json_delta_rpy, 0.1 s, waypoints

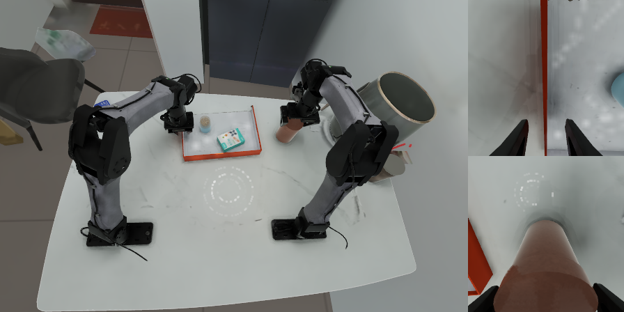R 387 -306 111, 1 0 -100, 1 -100 0, 92. L 373 130 44, 0 0 -100, 11 -99 0, 41. Camera -7 2 732, 37 -10 -92, -3 -99 10

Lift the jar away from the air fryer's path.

{"right": {"position": {"x": 1.5, "y": 0.9, "z": -16.3}, "rotation": {"roll": 0.2, "pitch": 0.9, "yaw": 0.0}}, "left": {"position": {"x": 0.2, "y": 1.5, "z": -4.9}, "rotation": {"roll": 0.6, "pitch": 0.3, "yaw": 0.4}, "grip": 0.43}}
